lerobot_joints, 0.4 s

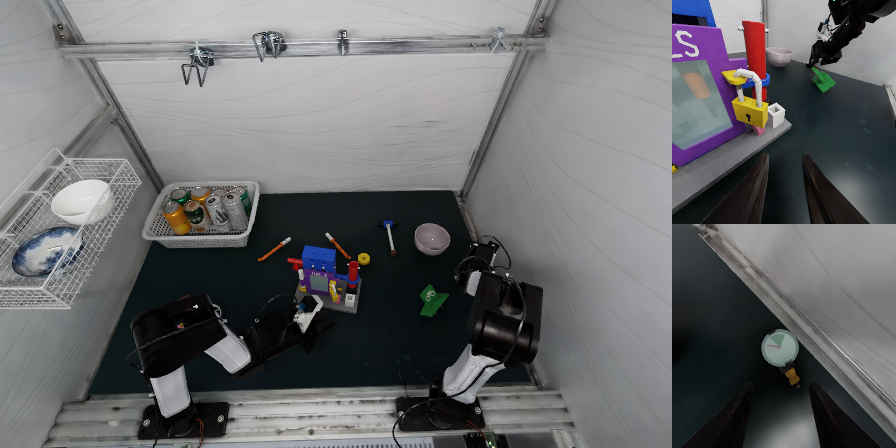R joints -24 97 44 3 12 13, 355 -493 34, 50 -44 -75, -64 -76 2, 57. L joints -57 107 22 68 1 -5, 223 -36 58, 51 -81 -29, -83 -56 10, 33. Camera -138 -58 879, 65 -1 -76, -2 -100 -1
{"right_j1.pos": -23.6, "right_j2.pos": 97.1, "right_j3.pos": 43.8, "right_j4.pos": 3.0, "right_j5.pos": 11.7, "right_j6.pos": 12.6, "right_grip.pos": 64, "left_j1.pos": -57.1, "left_j2.pos": 106.6, "left_j3.pos": 21.8, "left_j4.pos": 67.8, "left_j5.pos": 1.3, "left_j6.pos": -5.0, "left_grip.pos": 37}

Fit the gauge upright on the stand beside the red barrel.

{"right_j1.pos": -24.0, "right_j2.pos": 96.9, "right_j3.pos": 43.8, "right_j4.pos": 6.7, "right_j5.pos": 11.5, "right_j6.pos": 12.6, "right_grip.pos": 65, "left_j1.pos": -57.1, "left_j2.pos": 106.6, "left_j3.pos": 21.8, "left_j4.pos": 67.8, "left_j5.pos": 1.3, "left_j6.pos": -5.0, "left_grip.pos": 37}
